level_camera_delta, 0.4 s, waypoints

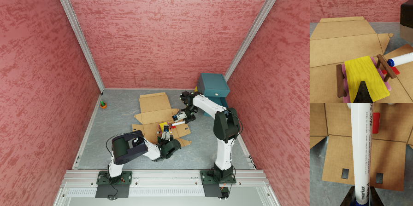R 239 787 476, -2 100 -10, -29 9 95, 20. L 82 792 400, 4 30 95, 100 -1 -4, 0. Camera 869, 1 77 64, 100 -2 0

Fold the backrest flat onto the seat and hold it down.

R499504496500500499490 L498507499497501502500
